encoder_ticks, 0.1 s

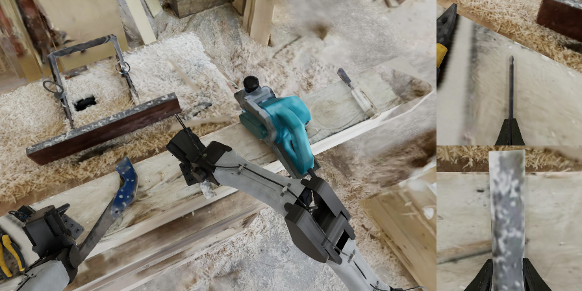R joints 48 140 116 -46 11 25, 391 79 15, 36 12 -92, 36 -93 1, 34. L joints 22 76 17 9 -18 -21, 243 467 14, 44 52 -73, 77 -64 1, 4. Camera 64 43 806, 45 -3 -89, -7 -100 0
2594,3642,3363,1528,2169,2334,34,2300,2917,2242,2153,1838,1804,4

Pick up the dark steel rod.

2594,3642,3363,1528,2169,2334,0,2300,2918,2242,2154,1837,1804,0
